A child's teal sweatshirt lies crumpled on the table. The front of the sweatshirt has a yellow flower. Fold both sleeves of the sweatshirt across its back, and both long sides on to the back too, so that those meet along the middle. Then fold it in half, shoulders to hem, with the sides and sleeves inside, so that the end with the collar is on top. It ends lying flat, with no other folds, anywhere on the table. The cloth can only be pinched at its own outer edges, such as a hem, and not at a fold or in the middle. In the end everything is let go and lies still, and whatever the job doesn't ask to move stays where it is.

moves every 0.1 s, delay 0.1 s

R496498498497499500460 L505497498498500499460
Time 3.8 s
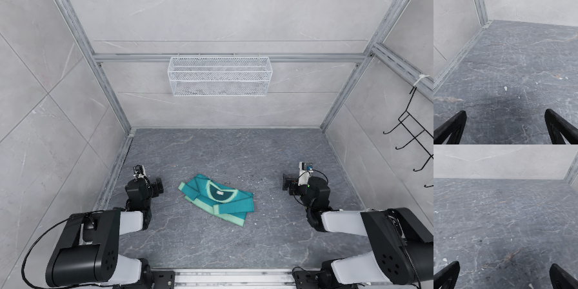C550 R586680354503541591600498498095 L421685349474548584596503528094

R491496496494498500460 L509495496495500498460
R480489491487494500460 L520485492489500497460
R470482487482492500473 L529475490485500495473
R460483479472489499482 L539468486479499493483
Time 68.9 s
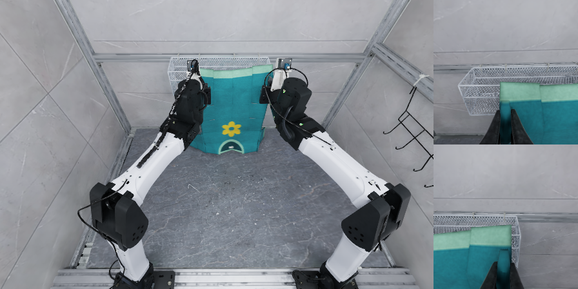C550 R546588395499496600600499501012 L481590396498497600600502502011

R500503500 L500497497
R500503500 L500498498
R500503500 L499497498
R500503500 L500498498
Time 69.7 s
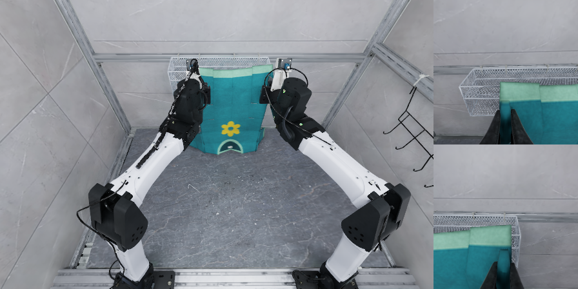C550 R546588395499496600600499501012 L481589395498497600600501502011

R500503500 L500503501
R500503500 L500503501
R500503500 L500503501
R500503500 L500503501
R500502500 L500503501
R500503500 L500503501
R500502500 L500503501
R500504496497500500490 L500504496497501501490
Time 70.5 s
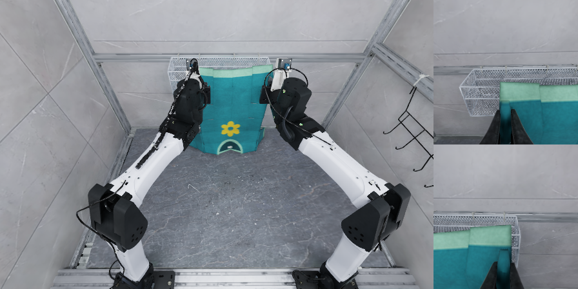C550 R546588395499496600600499501012 L481589395498496600600501502011

R500505491496500500490 L500506491495501500490
R501509478491500500490 L501511479490501500490
R501509465488500500490 L501516468486501500490
R502505448484500502490 L501524456481501500490
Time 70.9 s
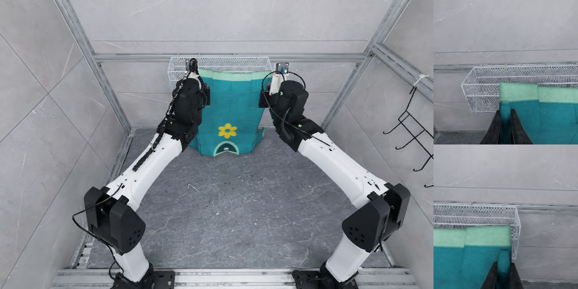C550 R546594394500504600600496500012 L481589392499500600600502501011

R503502439483500503490 L499530450477500500490
R506506434480501503490 L498536446474499501490
R506515434477501502490 L498541445472498502490
R506523434475502501490 L497545443470498503490
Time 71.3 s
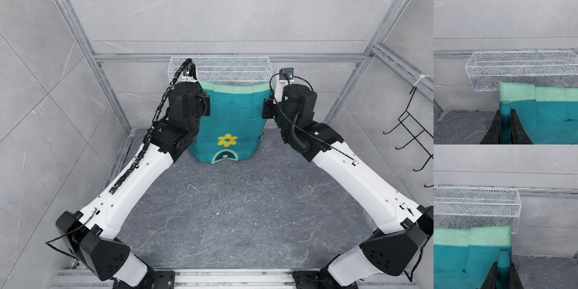C550 R546594377498520598600498502012 L482589375502516599600499498011

R506525433475502500490 L496546441470497503490
R507521432478503500490 L494542439473496503490
R510517430481503501490 L492536437476496503490
R512514435485504501490 L490532441481495503490
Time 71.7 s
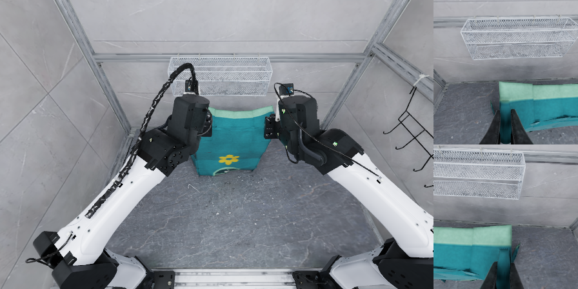C550 R544602357497542591600497504012 L484598356504539592600499496011

R513514441488504501490 L488531448484495503490
R512513456492505501490 L488528462488494504490
R511515468493505499490 L489529474490494505490
R510511482496505499490 L491527488492494506490
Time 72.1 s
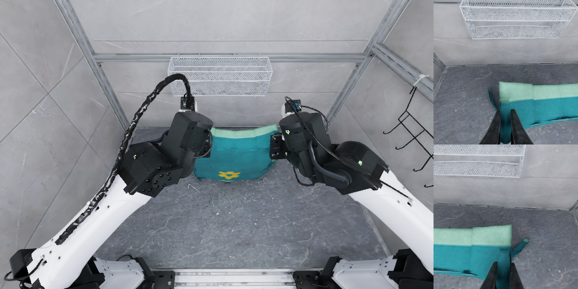C550 R545604341496551586600500505012 L483601340506548587600496495011

R509506490497504499490 L493524495493495506490
R509502494499503500490 L494519499495496506490
R508499495 L495516500496496506490
R507498495 L495515501496497506490
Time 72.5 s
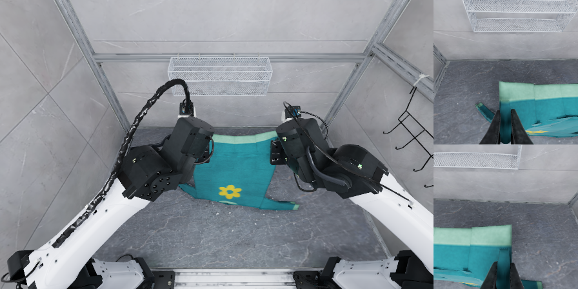C550 R545607339498554584600499503012 L483603338504551586600497497011

R507497496 L495515501496497506490
R506498496 L497514501497498506490
R504499497 L498511502497498504490
R502500499 L500508502498499503490
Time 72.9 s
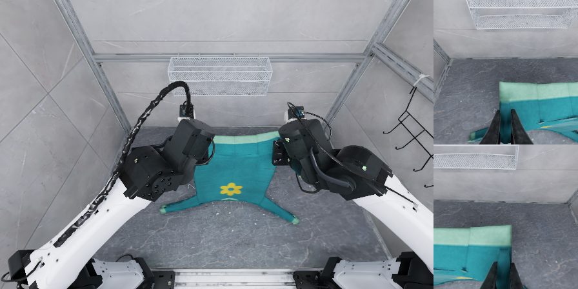C550 R547606338499553585600500502012 L481605337501553585600500499011

L501504502
hold
hold
hold
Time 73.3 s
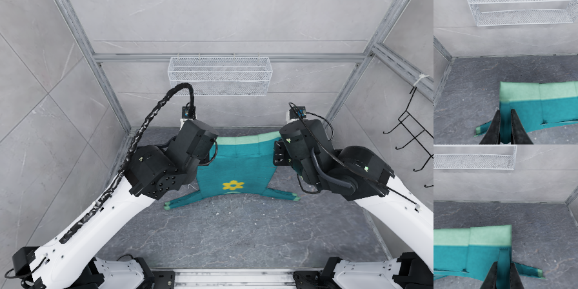C550 R547606337500553585600499501012 L481607338499554584600502500011

hold
hold
hold
hold
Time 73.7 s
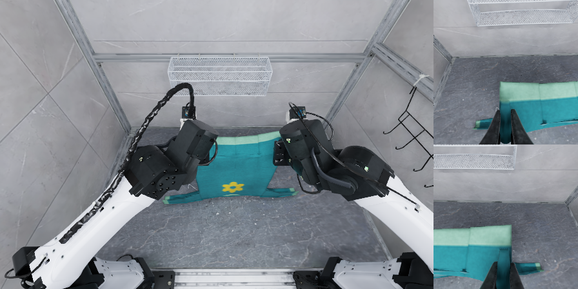C550 R547606337499553585600499501012 L481607338499554584600502500011

hold
hold
hold
hold
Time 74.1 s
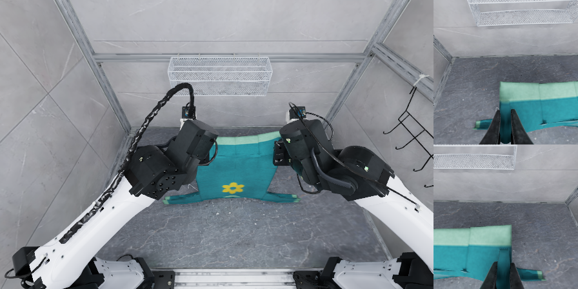C550 R547606337499553585600499501012 L481607338499554584600502500011

hold
hold
hold
hold
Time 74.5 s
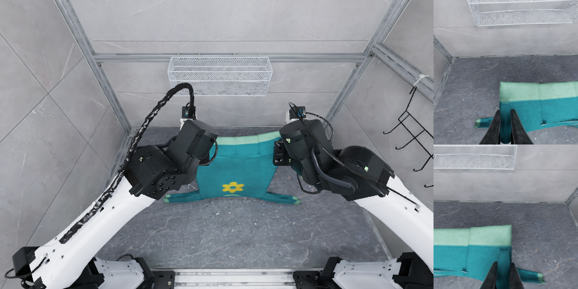C550 R547606337499553585600499501012 L481607338499554584600502500011

hold
hold
hold
hold
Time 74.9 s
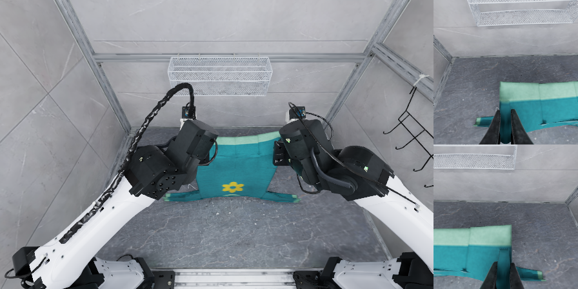C550 R547606337499553585600499501012 L481607338499554584600502500011

hold
hold
hold
hold
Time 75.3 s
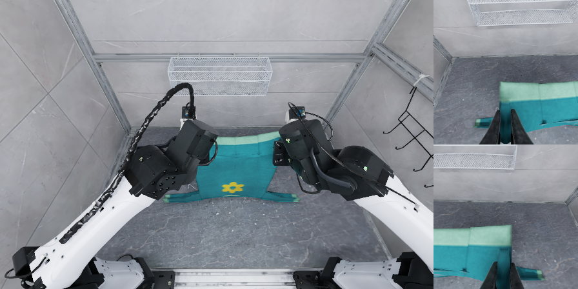C550 R547606337500553584600499501012 L481607338499554584600502500011

hold
hold
hold
hold
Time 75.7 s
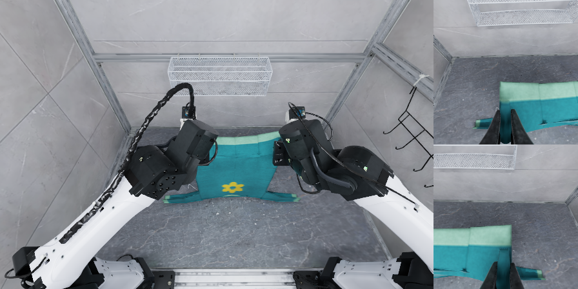C550 R547606337500553584600499501012 L481607338499554584600502500011

hold
R500499504 L500499504501500500490
R500499508502500500490 L500499508502500500490
R500498519504500500490 L501498519504500500490
R499497528506500500490 L501499528506500500490
R499496543509500500490 L501501542508500500490
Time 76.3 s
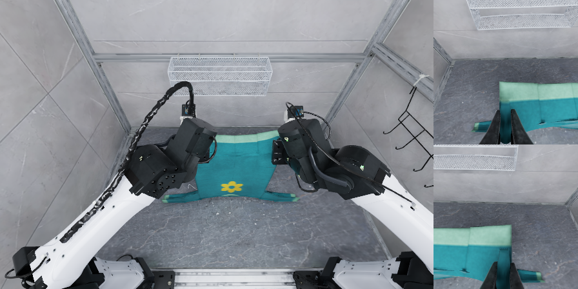C550 R547606340500552585600498501012 L481605340499551586600502501011

R496496552511498501490 L504502551510502500490
R494494562514497502490 L506500561512503500490
R493489568516496502490 L509497568515504499490
R491485572518496503490 L510494571517504499490
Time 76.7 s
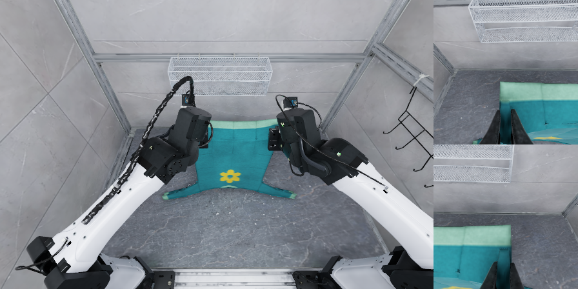C550 R549608356504545589600496497012 L479607356495544590600503504011

R491483573520495503490 L510492572518505499490
R491479572521495503490 L509489571518505499490
R492474571522495503490 L508485570519505498490
R492469560521495504490 L508479560519505497490
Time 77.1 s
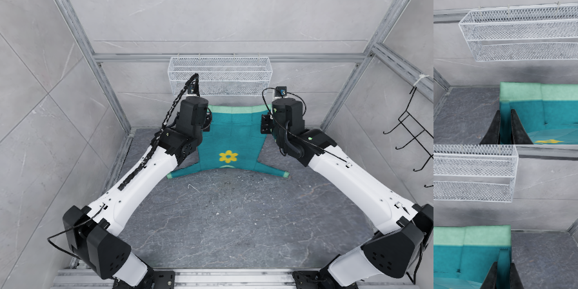C550 R548612378504535594600495497012 L480610379495533594600504504011

R494465550519495504490 L507473549518505496490
R495466526514495504490 L506473525513505496490
R496469510509496504490 L505475509508504496490
R497479485501497504490 L504484484500503497490
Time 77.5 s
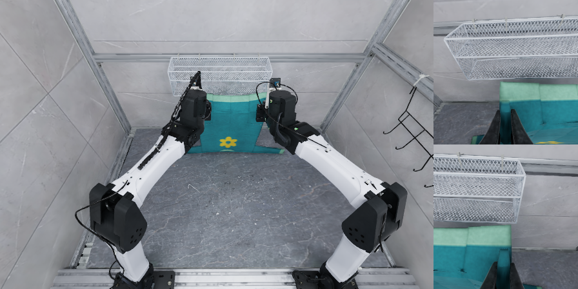C550 R547611393503525597600495498012 L481610393496524597600504503011

R498486469495497503490 L504492468494503497490
R501497451488498503490 L502504450486502498490
R502503437483499504490 L500509435481502497490
R505516433479500504490 L497523431477500497490
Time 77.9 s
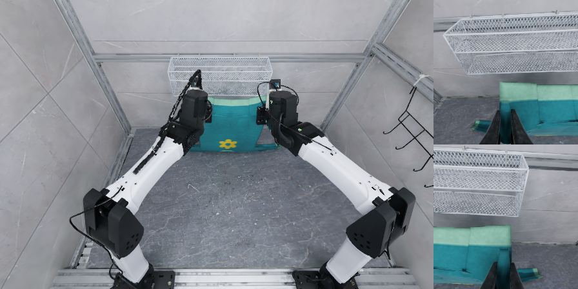C550 R545611385501533595600496501012 L482610386499530595600503500011

R507530435476501503490 L494539433473499498490
R508546438473502501490 L494555437471498500490
R507554440472502500490 L494564439470498501490
R507556442474502501490 L494566440472498501490
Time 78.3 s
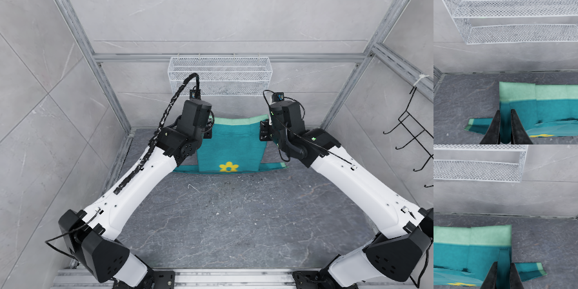C550 R545619367499552585600497503012 L483617367500550586600501499011

R507554443477502501490 L493562440475498500490
R506552443481502503490 L493558441479498498490
R503549445484501504490 L495555442482499497490
R502549447488501504490 L496555445486499497490
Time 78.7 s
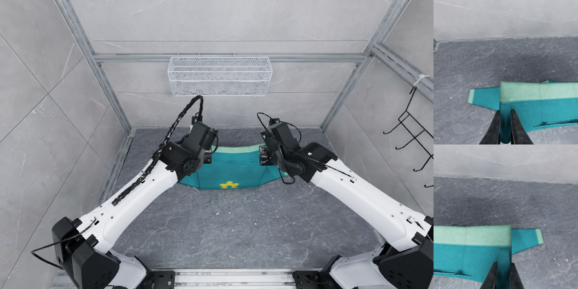C550 R547638350502570571600495502012 L482636351498569572600504500011

R501548450491502504490 L498555447489499497490
R501548453494502505490 L499556450493498497490
R500546458497503505490 L500554454496498496490
R500546463500503506490 L499552459499497496490
